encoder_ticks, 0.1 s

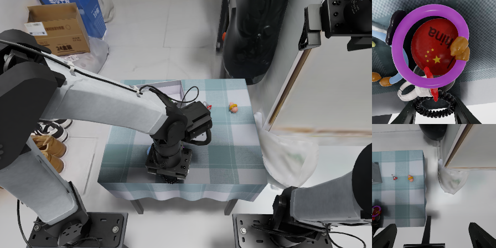R joints -14 77 99 -85 -5 -12, 271 -283 321, 45 -2 -89, -1 -100 1, 92. L joints -54 95 47 -43 0 -44, 144 27 13, -1 1 -100, -18 -98 -1, 47. Camera -107 -19 571, 60 1 -80, 1 -100 0
1891,2927,3170,1082,1987,1910,92,1430,3131,2587,1559,2051,1548,47

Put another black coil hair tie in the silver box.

1891,2927,3170,1082,1987,1910,92,1427,3058,2642,1460,2053,1545,43
